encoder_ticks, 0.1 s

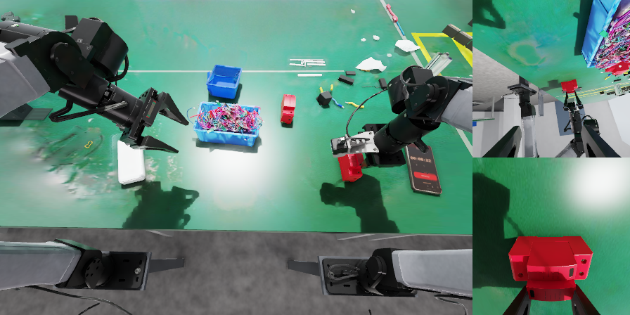R joints -6 90 61 -58 1 -97, 274 -333 66, 5 0 -100, 100 3 5, 41. L joints -15 88 77 -68 44 -91, 260 123 190, -7 -69 -72, 96 -25 15, 63. Camera 33 -9 561, 43 1 -90, 2 -100 -1
1984,3070,2738,1394,2054,940,41,1875,3053,2921,1272,2550,1012,63

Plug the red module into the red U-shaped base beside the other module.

1981,3092,2737,1401,2056,937,31,1875,3053,2921,1272,2550,1012,64
